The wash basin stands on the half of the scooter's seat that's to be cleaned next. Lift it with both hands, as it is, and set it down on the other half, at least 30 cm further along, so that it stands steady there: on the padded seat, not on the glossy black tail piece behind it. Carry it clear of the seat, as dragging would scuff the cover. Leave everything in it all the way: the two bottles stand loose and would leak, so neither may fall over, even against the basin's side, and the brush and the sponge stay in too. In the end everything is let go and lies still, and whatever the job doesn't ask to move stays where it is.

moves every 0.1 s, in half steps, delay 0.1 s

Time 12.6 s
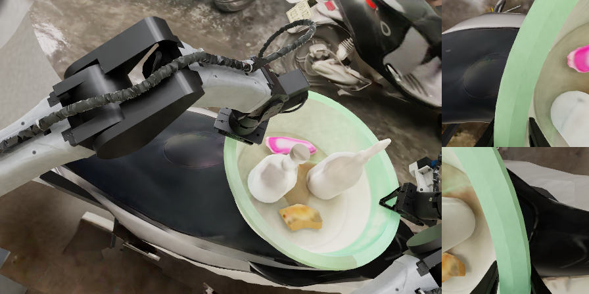C557 R665652310499596527594510469031 L568657341520595523595487472033

R517396547524496479490 L519404544525502487490
R522394544526496477490 L525406544526502486490
R522394544526496477490 L526406542526502486490
R525394544526496477490 L526406542526502486490
R525394544526496477490 L528406544526502486490
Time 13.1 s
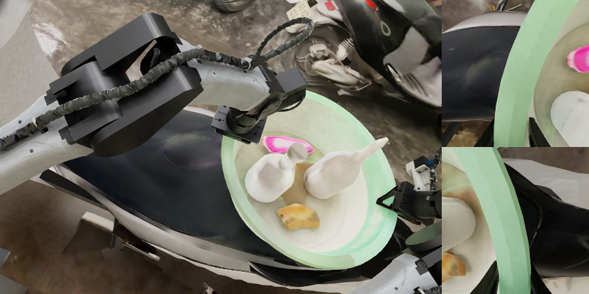C557 R663652310497596527594511469031 L567657341519596523595488472033

R525396544526496477490 L528408541526502486490
R523406540522496479490 L526418537523502486490
R523426531517498481490 L524438530518502489490
R524454521512498484490 L518466519512500492490
